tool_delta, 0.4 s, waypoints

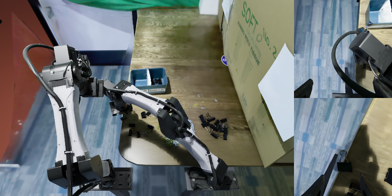R -151 804 471, -12 98 18, 94 6 34, 53. L -237 545 416, -3 88 48, 100 2 3, 92. Camera 866, -2 82 57, 100 2 0

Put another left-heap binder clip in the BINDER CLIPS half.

R497504505498499500501 L500500500500500500500
